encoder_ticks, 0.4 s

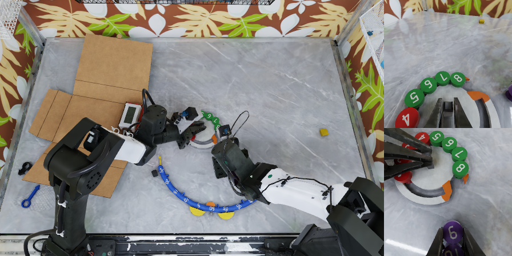R joints 45 87 34 -1 19 24, 277 -104 34, 60 17 -78, 26 -97 -1, 25. L joints -32 124 52 48 34 15, 371 -38 37, 34 -88 -34, -93 -36 0, 11. Camera -4 -2 854, 41 -1 -91, -1 -100 0
2559,3038,2435,2037,2261,2319,25,1689,3464,2643,2594,2437,2215,11

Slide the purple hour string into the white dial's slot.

2516,3073,2477,2028,2224,2280,0,1690,3464,2643,2594,2437,2215,0
